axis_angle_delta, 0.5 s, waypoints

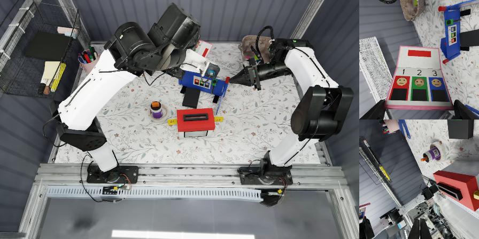R 292 -158 239, -1 91 -41, -41 -38 -83, 0. L 259 13 407, 71 -33 -62, -50 38 -78, 77. Camera -196 23 840, 47 2 -88, 1 -100 -1

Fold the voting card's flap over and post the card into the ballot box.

right position: 0.1 0.0 0.2; rotation: 0.03 -0.95 0.30 0.9
left position: 3.0 -4.7 -9.7; rotation: 0.80 -0.20 -0.56 20.3; gripper: 3.6
